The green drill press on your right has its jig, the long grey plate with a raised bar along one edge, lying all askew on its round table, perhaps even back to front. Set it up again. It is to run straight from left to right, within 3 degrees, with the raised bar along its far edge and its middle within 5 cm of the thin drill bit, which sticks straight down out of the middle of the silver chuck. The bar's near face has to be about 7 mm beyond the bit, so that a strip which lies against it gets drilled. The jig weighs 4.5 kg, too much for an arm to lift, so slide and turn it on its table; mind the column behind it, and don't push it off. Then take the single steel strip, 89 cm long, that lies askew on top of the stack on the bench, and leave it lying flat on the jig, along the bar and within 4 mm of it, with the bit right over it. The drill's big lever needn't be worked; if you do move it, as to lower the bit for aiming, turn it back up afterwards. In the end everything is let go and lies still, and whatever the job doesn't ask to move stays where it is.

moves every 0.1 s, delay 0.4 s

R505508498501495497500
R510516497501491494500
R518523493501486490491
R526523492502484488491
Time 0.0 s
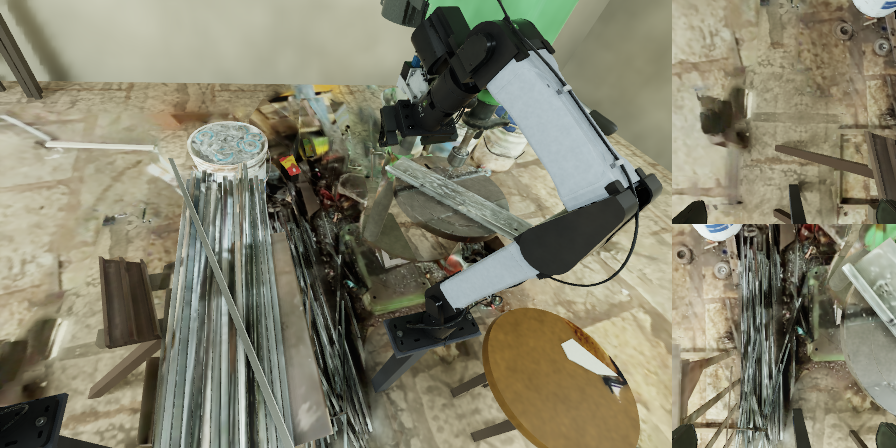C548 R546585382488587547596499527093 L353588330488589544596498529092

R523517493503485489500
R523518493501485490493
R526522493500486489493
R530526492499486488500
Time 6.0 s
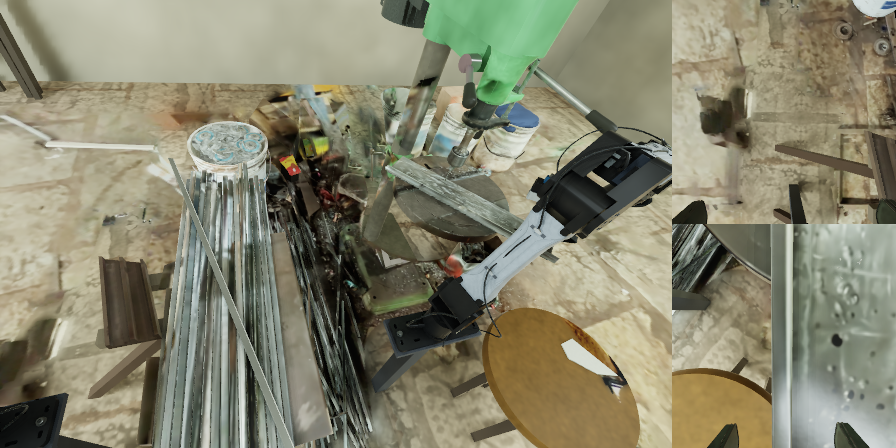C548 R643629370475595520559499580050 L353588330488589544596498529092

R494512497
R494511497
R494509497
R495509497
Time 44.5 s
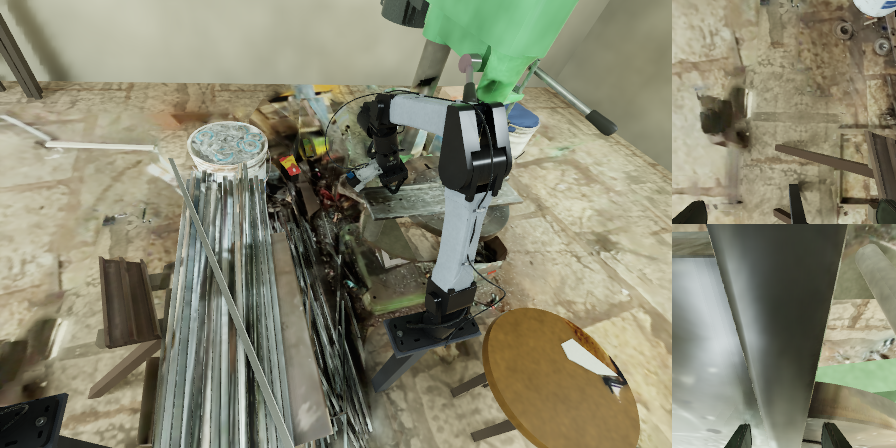C548 R558639409534593510474500596037 L353588330488589544596498529092

R499498499500500501486
R499498499
R499498499
R498498499
R498498499
R498498499
R499498500
R499498500
R498498500
R498498500
R499498501
R499498502
R498498502
R497498503
R497498505501499501490
R497498506
R497498508
R496498509
R495498511
R495498512
R495498513
R495498512
R495498511
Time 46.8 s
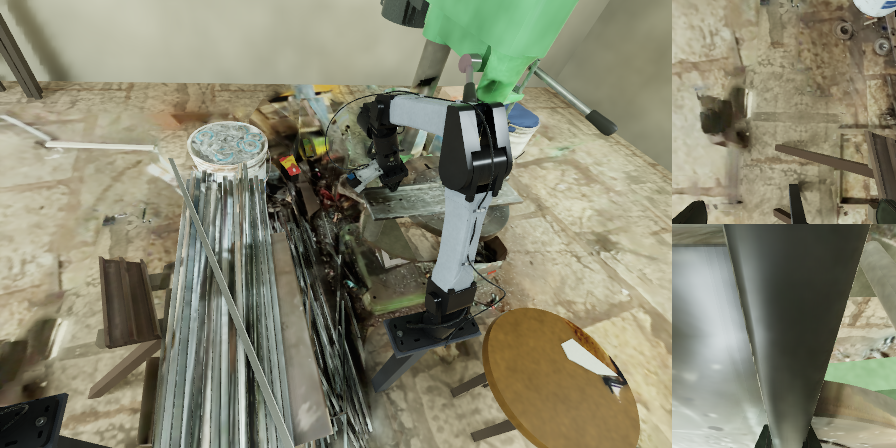C548 R558639409536593509473501596014 L353588330488589544596498529092

R495498510
R495498510
R496498510
R496498509
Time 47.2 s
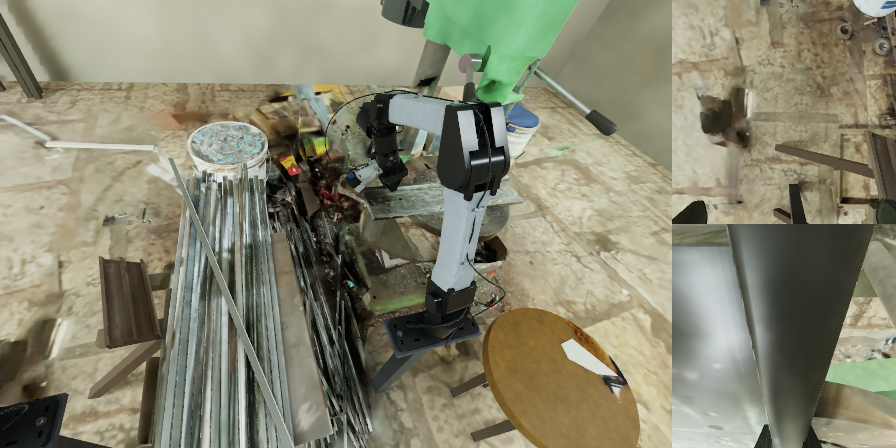C548 R558639409536593509473501596015 L353588330488589544596498529092

R496498509
R496498508
R496498507
R496498507
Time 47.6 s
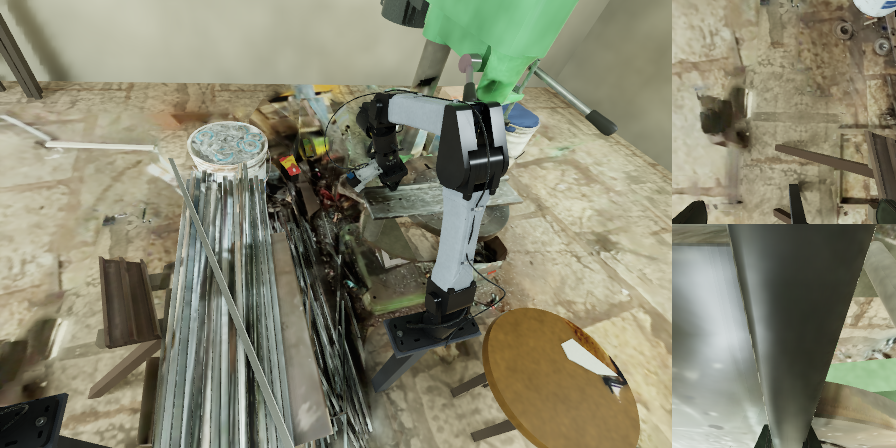C548 R558639409536593508473502596015 L353588330488589544596498529092

R497498507
R497498507
R497498507
R497498507
R497498507502498501490
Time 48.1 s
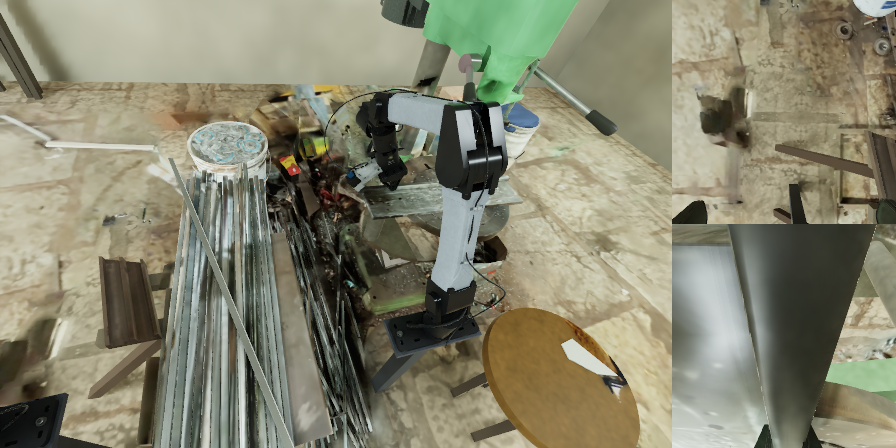C548 R558639410536593508474502596015 L353588330488589544596498529092

R497498507502498501490
R497498507502498501490
R497498506
R497498506
R497498506
R497498506
R497498507502498501490
R497498508502497501490
R497498509502497501490
R497498509502496501490
R496498510502496501490
R496498510502496501490
R496498510502496501490
R497498509502496501490
R497498509502496501490
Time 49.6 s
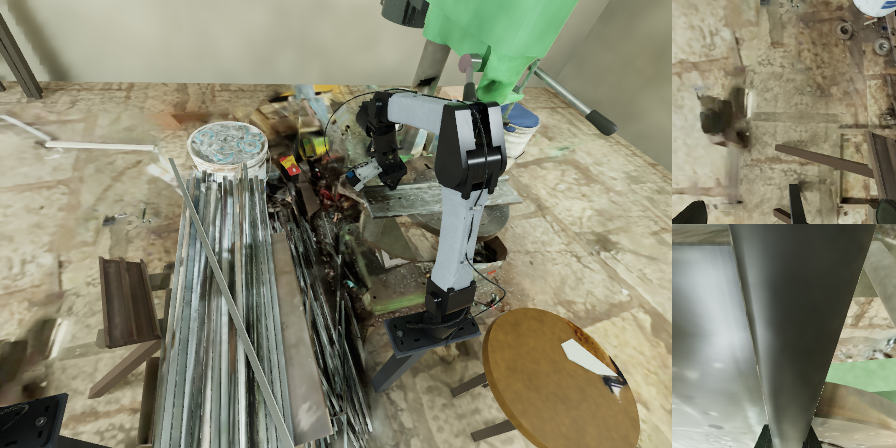C548 R558639410536593508474502597015 L353588330488589544596498529092

R497498508502496501490
R497498508502495501490
R497498508502495501490
R497498508502495501490
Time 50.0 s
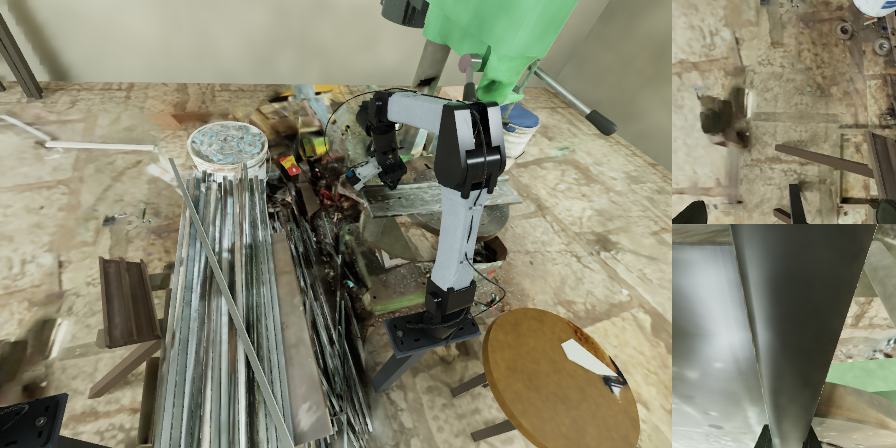C548 R558639410536593508474502597015 L353588330488589544596498529092

R497498508502495501490
R497498508502496501490
R497498508502495501490
R496498508502495501490
R496498508502495501490
R497498508502496501490
R499497503502498501490
R500497498502500501490
R500497498502500501526
R500497498502500501526
R501497497501500500519
R505497492
R505497493
R505497494
R504496495
R504495497
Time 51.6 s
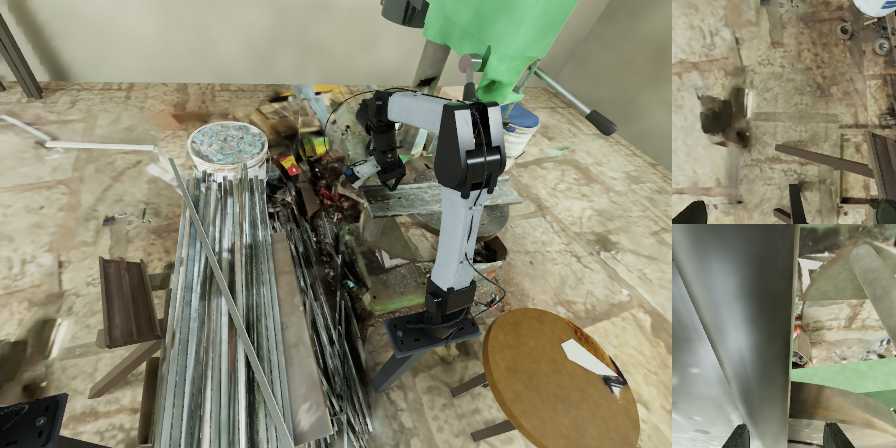C548 R557639412534594510474499597039 L353588330488589544596498529092

R503491498
R503487499
R502481502
R500474506504500499500
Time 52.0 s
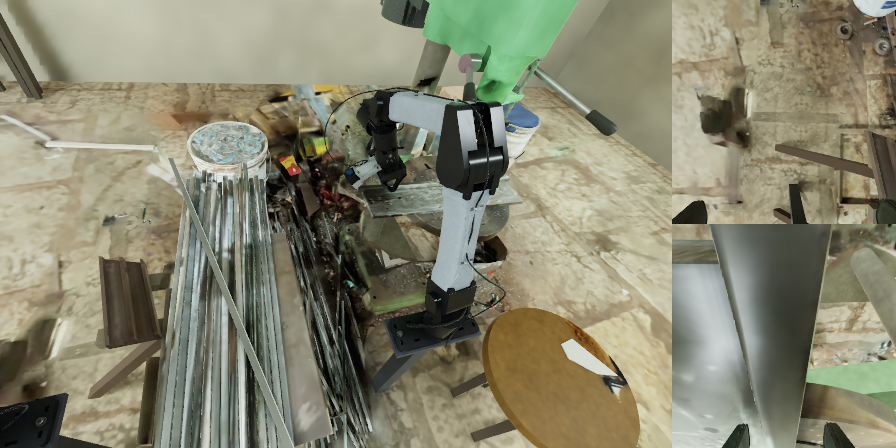C548 R557638411533594510474499597039 L353588330488589544596498529092

R499470509505500500500
R499469509505500500500
R487476500504494500500
R475483491503488499500
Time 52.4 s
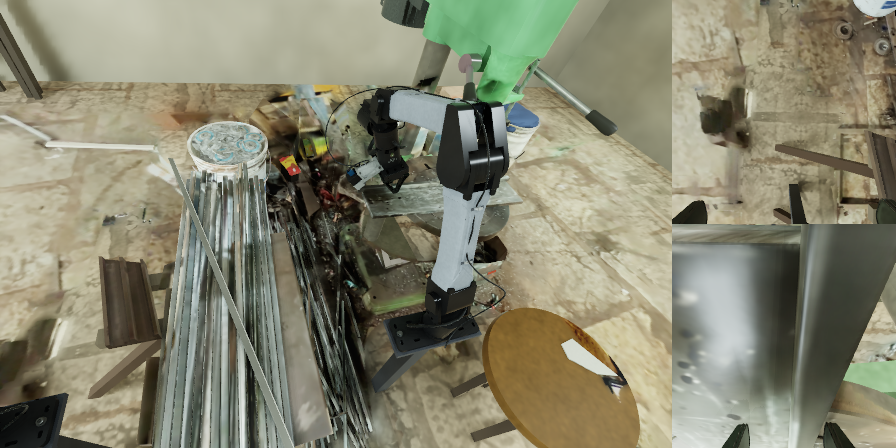C548 R558636408534594506474504596039 L353588330488589544596498529092

R466488485502484499500
R465493480500482498500
R468497478498482497500
R472499480498483497500
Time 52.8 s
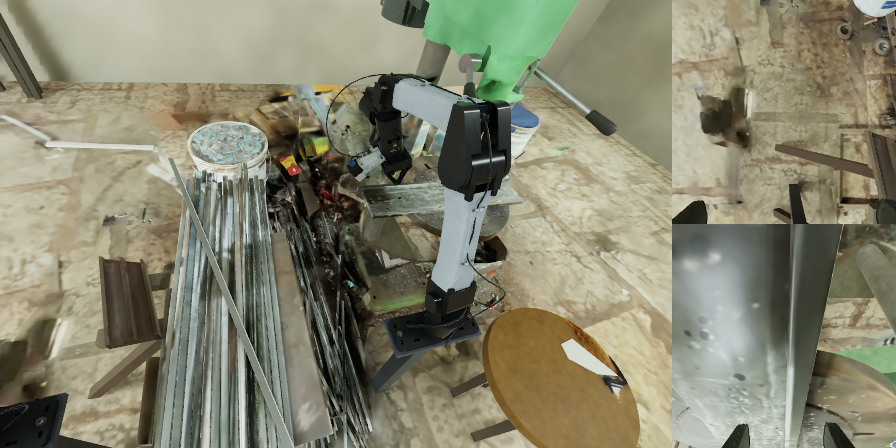C548 R554629408533594510470500595039 L353588330488589544596498529092

R471499479499483498500
R470499478499482498500
R470498479500483498500
R470499479500482498500
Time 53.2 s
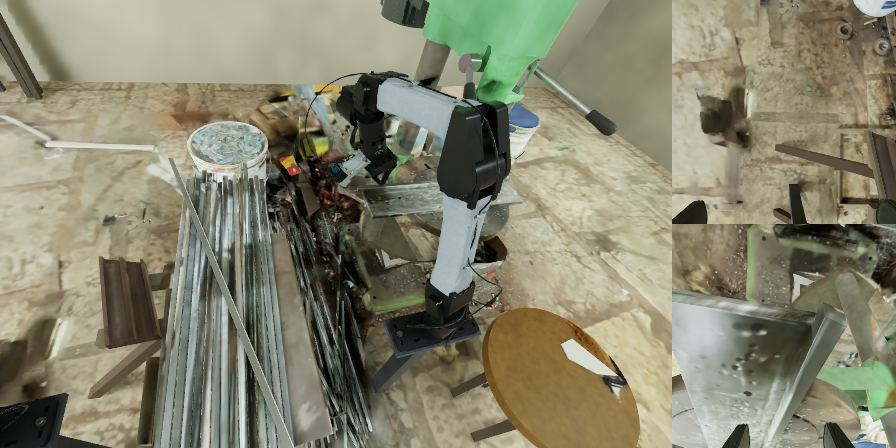C548 R542627401530594516452501587039 L353588330488589544596498529092

R469500478500482498500
R472500481500484499500
R470500481500484499500
R468501480500483500500
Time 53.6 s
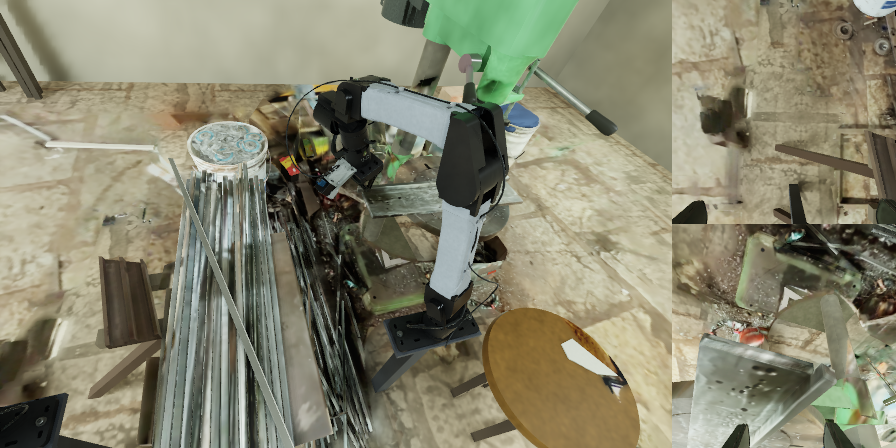C548 R531627393528594520436503577039 L353588330488589544596498529092

R468501481501483500500
R467501480501483500500
R467501479501483500500
R467501480501483500500
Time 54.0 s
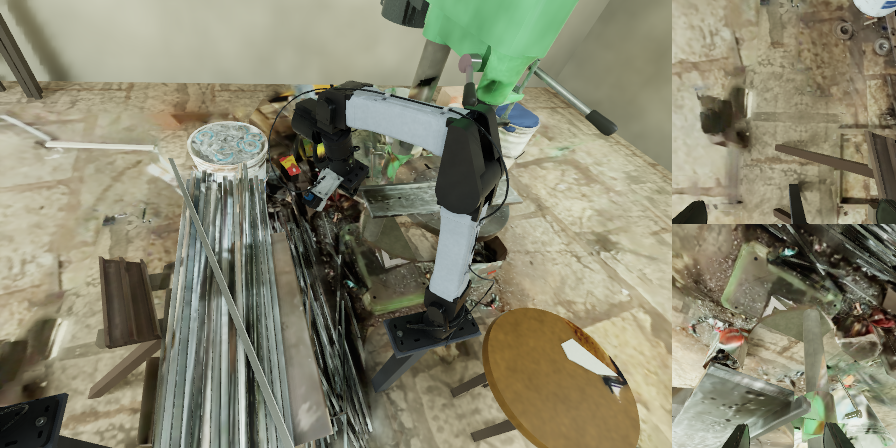C548 R523626386524594523424503565039 L353588330488589544596498529092

R466502479501483500500
R464502479501482500500
R463502480501483500500
R461503479501482500500
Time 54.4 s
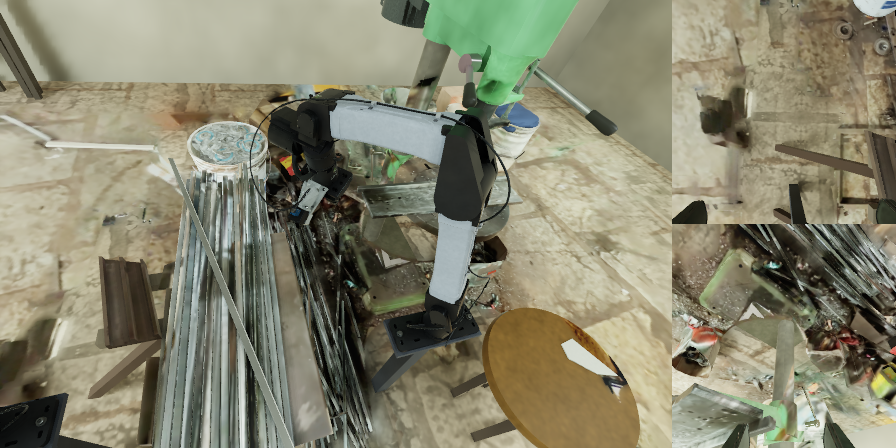C548 R512627378518594528413502550039 L353588330488589544596498529092

R460505479501482500500
R462507479500482500500
R462507479500482500500
R461508477501481499500
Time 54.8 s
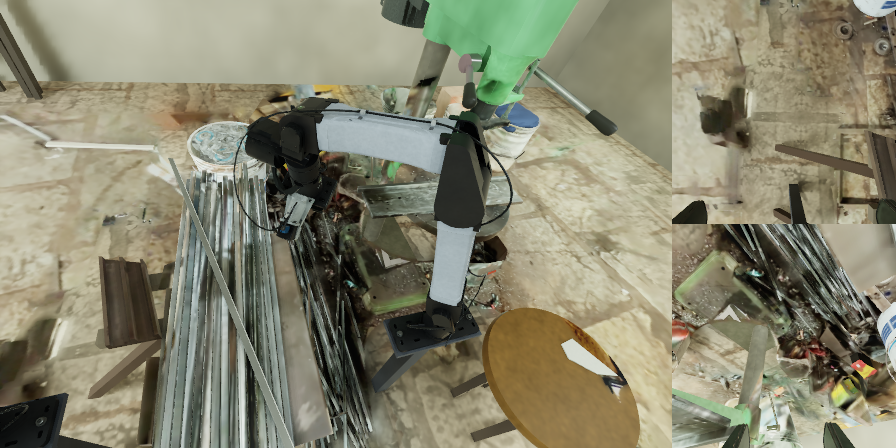C548 R501626369511594531405501530039 L353588330488589544596498529092

R463508479501482499500
R462510478501481499500
R461510478502480499500
R464510479502482499500
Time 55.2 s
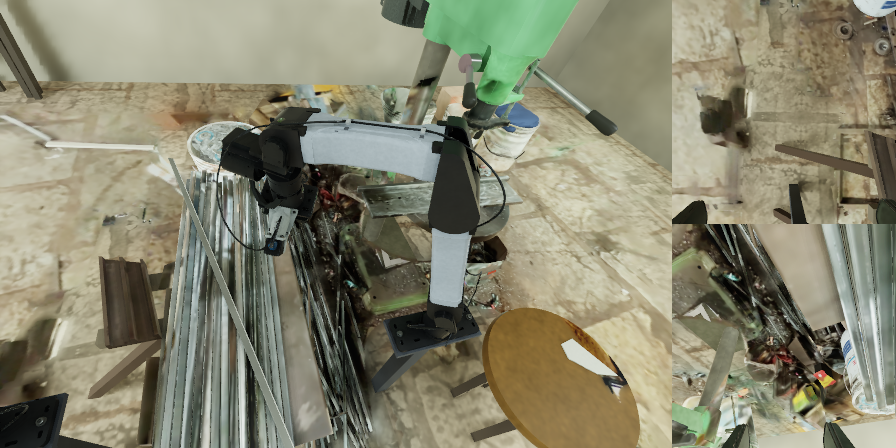C548 R491626360503594533401499511039 L353588330488589544596498529092

R464511477502481499500
R462512477502481499500
R465512479502482499500
R468514479502484498500
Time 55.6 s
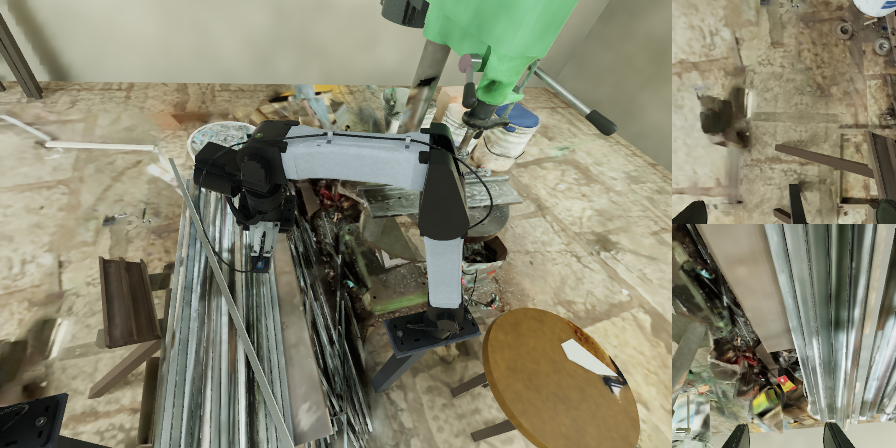C548 R481628352496594533400498491039 L353588330488589544596498529092

R472513482502487498500
R474513484502489499500
R477512487501491499500
R481511489501492499500
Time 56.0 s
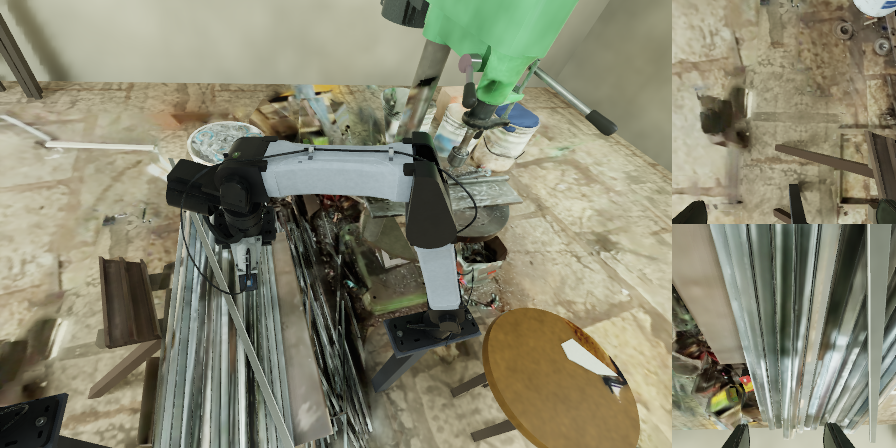C548 R472630345489594532404498473039 L353588330488589544596498529092

R485510493501495499500
R486510493502496499500
R486510494502496499500
R486511493502496499500
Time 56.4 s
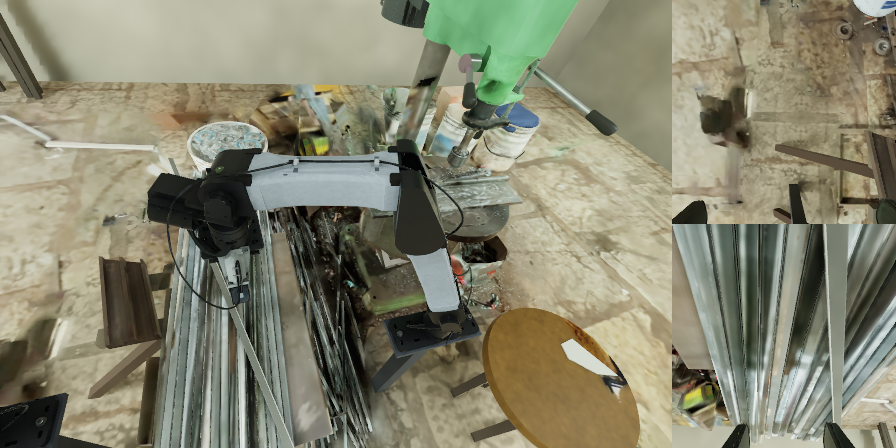C548 R467631340486594532406498465039 L353588330488589544596498529092

R486511493502496499500
R485511493501497499500
R486511494501497500500
R489510496
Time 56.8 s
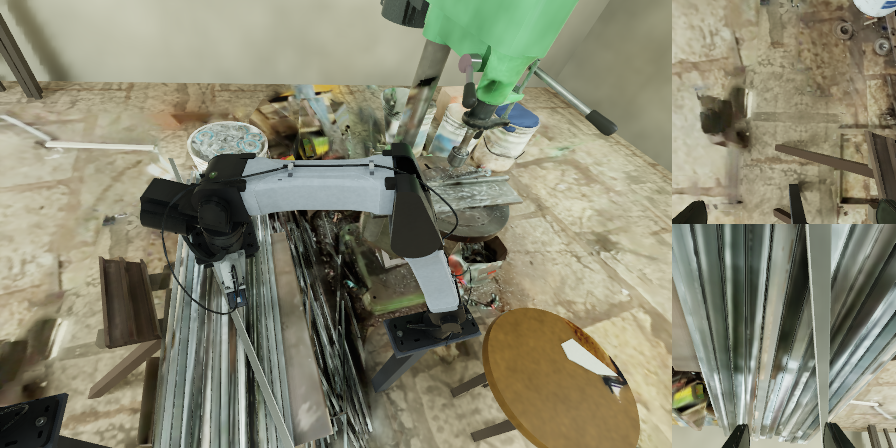C548 R465632338485594531408499461039 L353588330488589544596498529092

R492510498
R493510498
R494510498
R494510498
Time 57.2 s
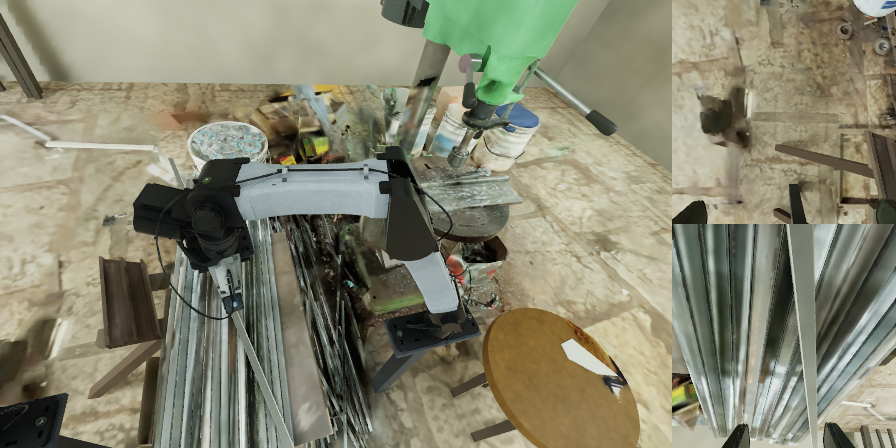C548 R463633337484594531409498459039 L353588330488589544596498529092

R494508499
R496504500
R497499501
R498498501
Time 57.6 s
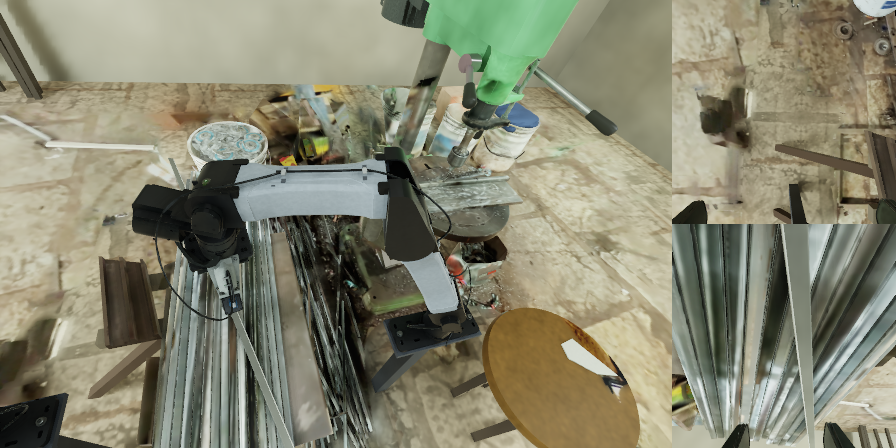C548 R462634336484594531409498458039 L353588330488589544596498529092

R499498501
hold
hold
R497503500502499499500
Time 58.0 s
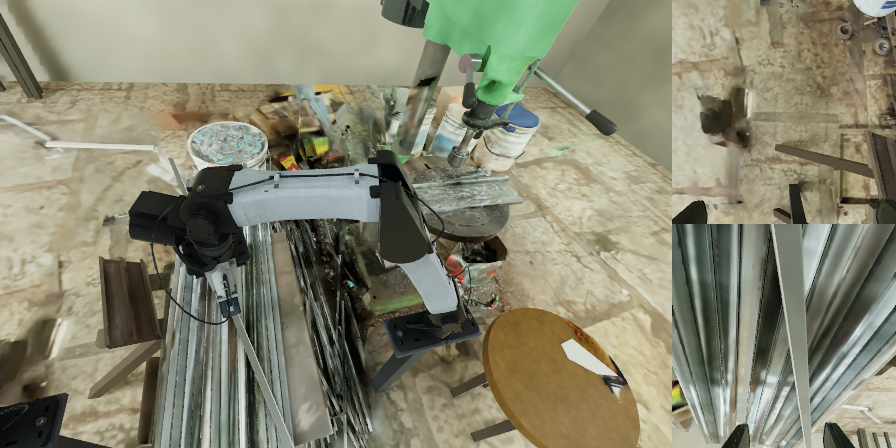C548 R461635336484594531410499457039 L353588330488589544596498529092

R494506498502497499500
R496513497501497498500
R499518499
R502524500
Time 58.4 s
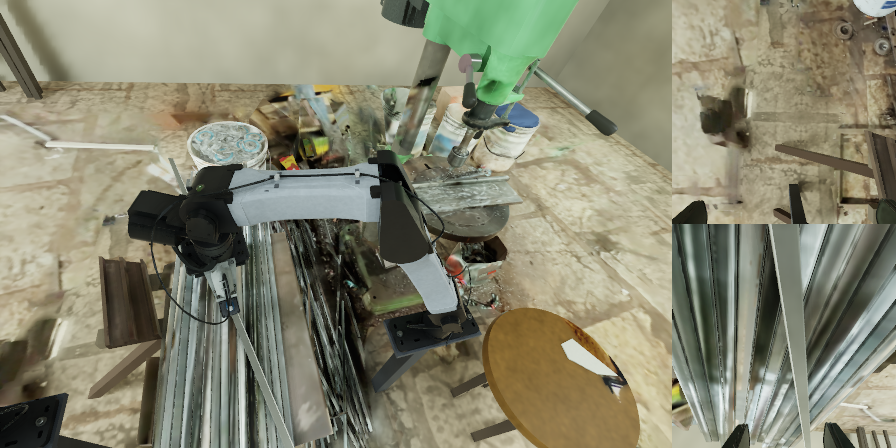C548 R460635336484594531410499457039 L353588330488589544596498529092

R507530501500500497500
R511530501500500495500
R511527501500500495500
R511524501500500495500
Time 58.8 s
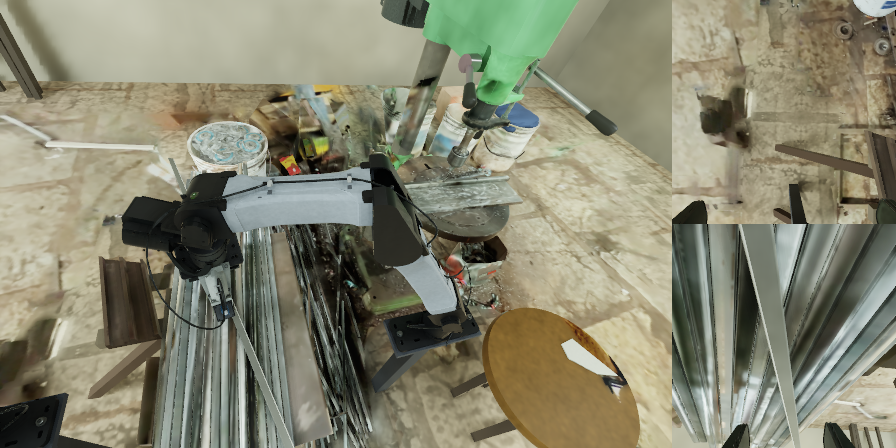C548 R457638335480593532411497455039 L353588330488589544596498529092

R511523501500500495500
R511521501500500495500
R510517501500500496500
R510517501500500496500
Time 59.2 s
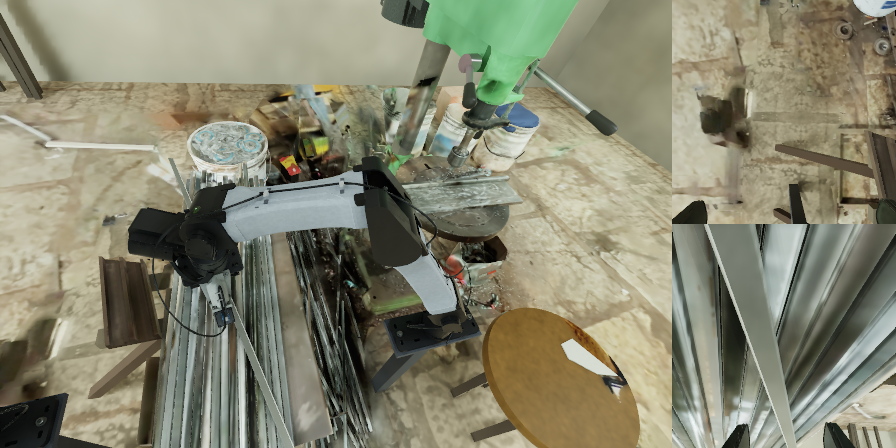C548 R457644335481593532411497455039 L353588330488589544596498529092

R510518501500500496500
R511518501500500495500
R511517501500500495500
R511516501500500496500
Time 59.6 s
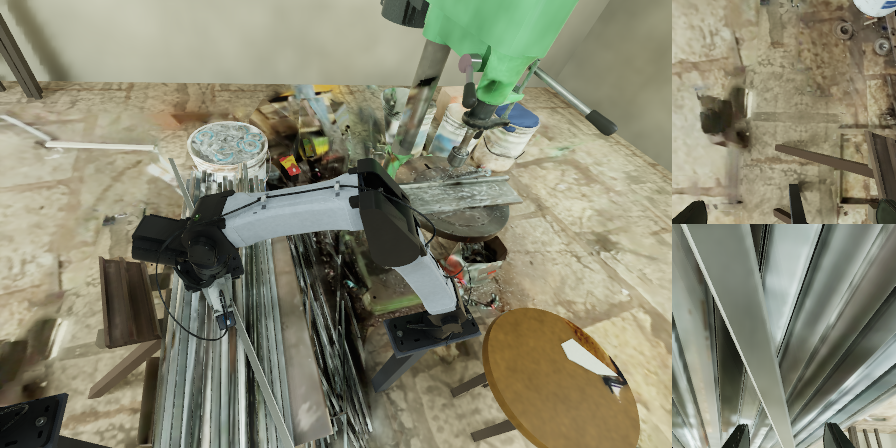C548 R457647335481593532411497455039 L353588330488589544596498529092

R511514501500500496500
R511512501500501495500
R510510501500501496500
R510509501500501496500
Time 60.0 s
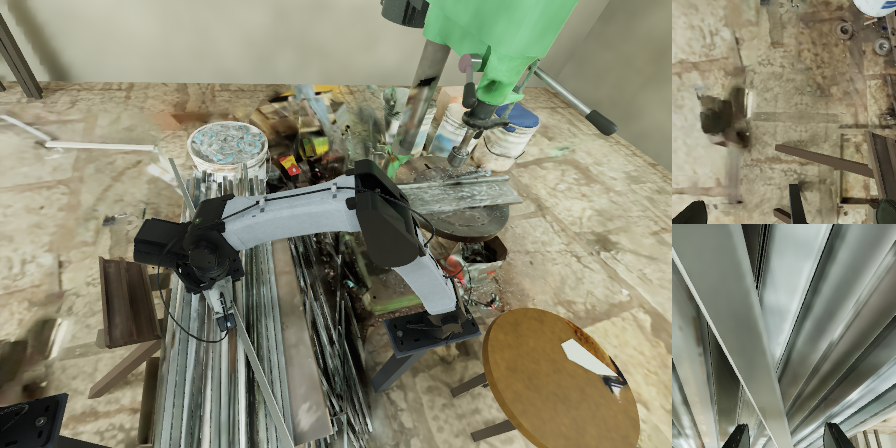C548 R457649335481593532411497455039 L353588330488589544596498529092

R510508501500500496500
R509507501500500497500
R507505501
R504502501
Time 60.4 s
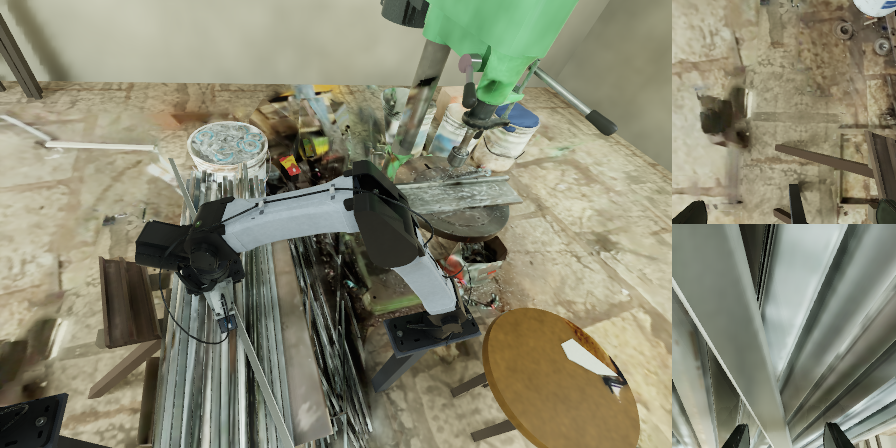C548 R457650335481593532411498454039 L353588330488589544596498529092

R504502501
R503501501
R503502500
R503501500
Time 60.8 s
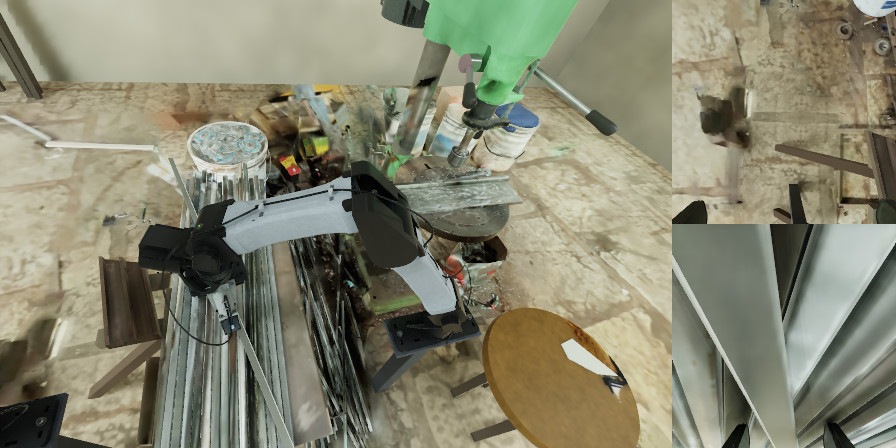C548 R459652335483593532411500454039 L353588330488589544596498529092

R502501500
hold
hold
R501501500499500499460
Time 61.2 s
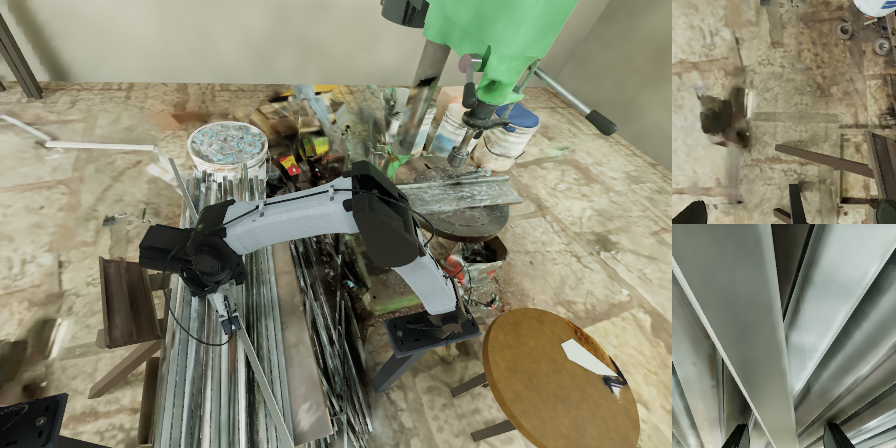C548 R459652335483593532411499454039 L353588330488589544596498529092

R501500500499500499460
R500500498499500499486
R499500498499501500487
R499500498499502501487
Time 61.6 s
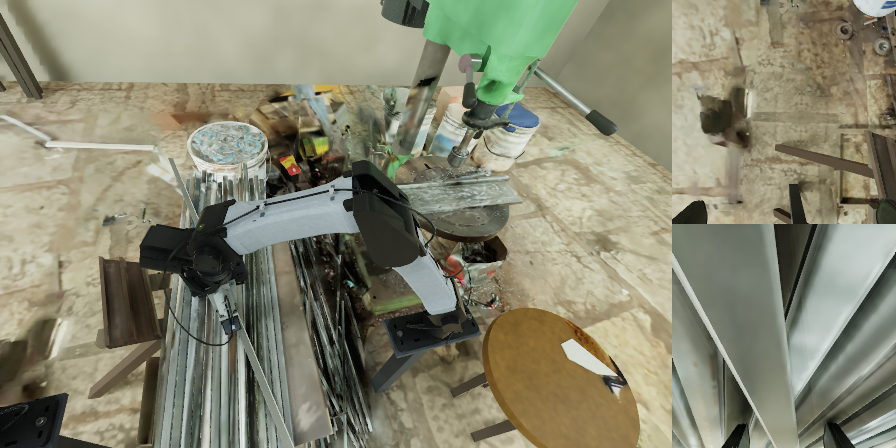C548 R459652335483593533411500455014 L353588330488589544596498529092

R498500499
R498500499
R498500499
R498500499
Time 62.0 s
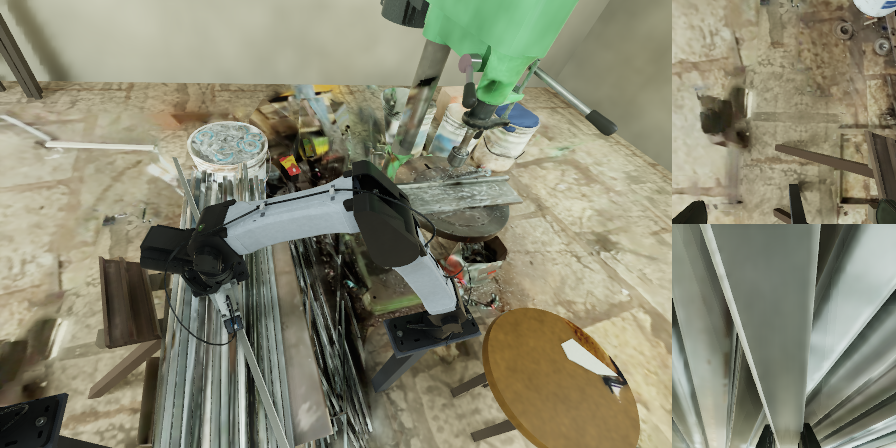C548 R460652335484593533412501453014 L353588330488589544596498529092

R498500499
R498500499
R498500500
R498500500
hold
R498500500
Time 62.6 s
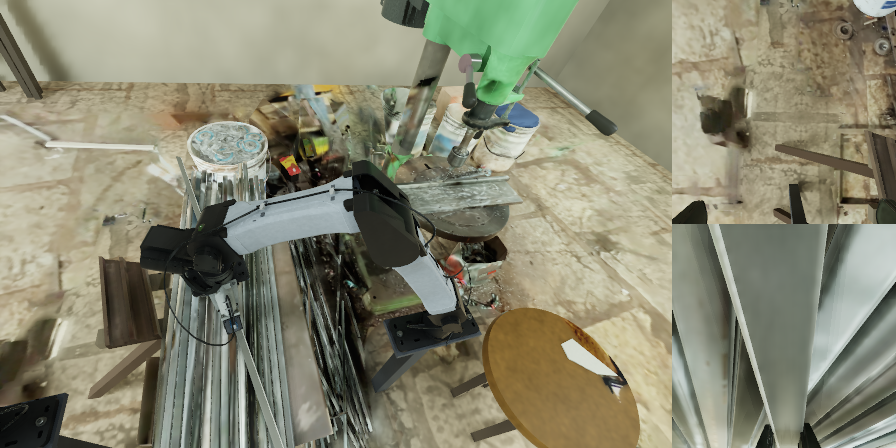C548 R460652335484593533411500455013 L353588330488589544596498529092

R498498500
R499495500
R498488499
R498481499
R497470499
R496459499500500503490
R495450499501501505490
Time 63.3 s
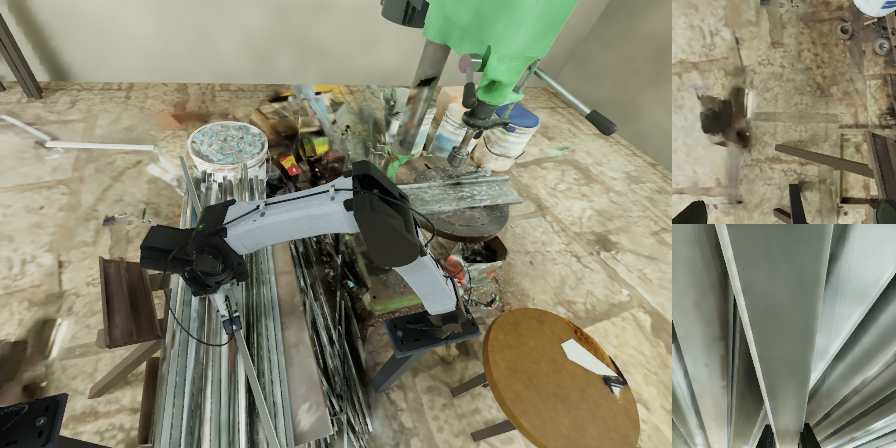C548 R460652335485593533410501456013 L353588330488589544596498529092

R495444498501502507490
R492453500503500508490
R490462501503499509490
R491468501504497508490
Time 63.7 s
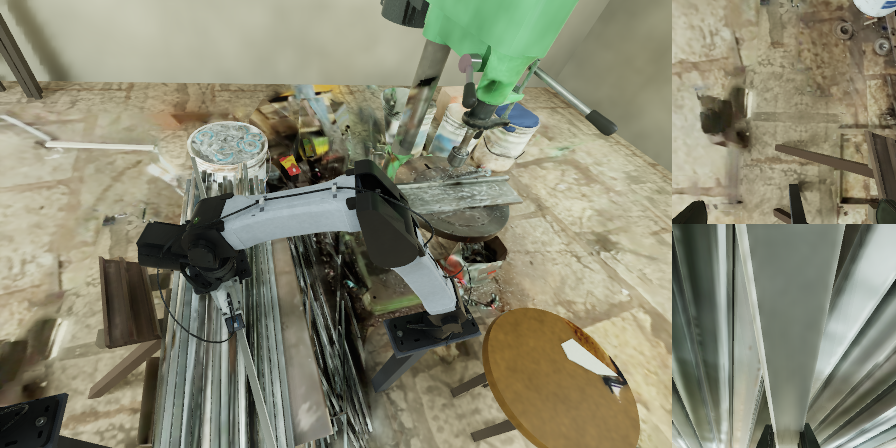C548 R463647334492595530409505458013 L353588330488589544596498529092

R492470501504497507490
R492470501504496507490
R491470502504496508490
R493473502504497507490
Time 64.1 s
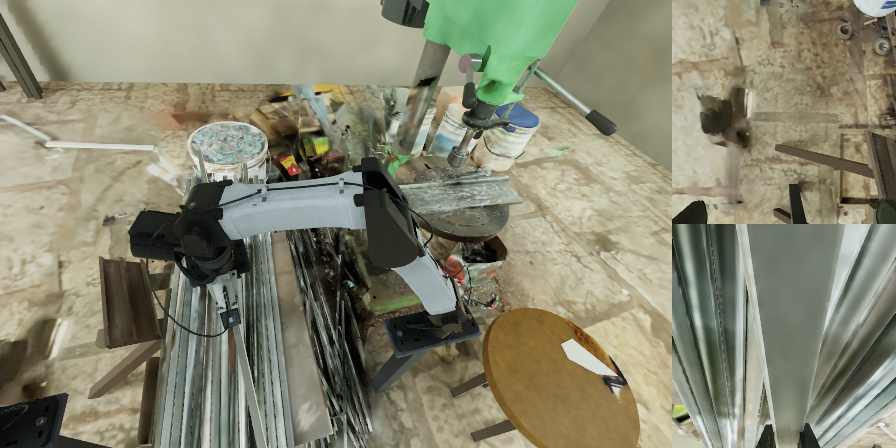C548 R463643334492595530408505461013 L353588330488589544596498529092

R496475503503497505490
R496481504503498504490
R498490503502498502490
R501499502
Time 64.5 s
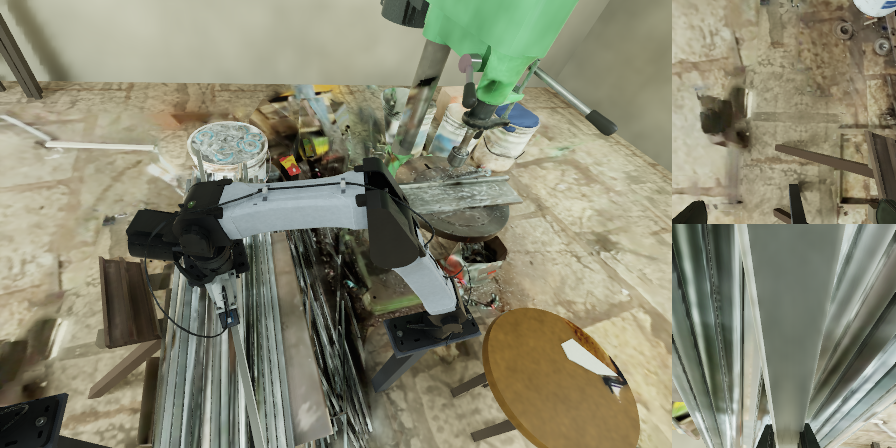C548 R462640333490595531408503461013 L353588330488589544596498529092

R502503501
R502504500
R502503500
R501503500
